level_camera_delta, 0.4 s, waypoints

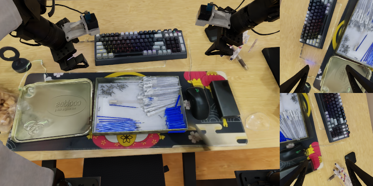R 236 406 412, -38 89 26, 18 -21 96, 93. L -177 416 360, 32 89 32, 41 17 -90, 93. Camera 575, 2 88 47, 100 -2 0

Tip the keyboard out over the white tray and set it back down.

R499499499499500501501 L501494501502500499501
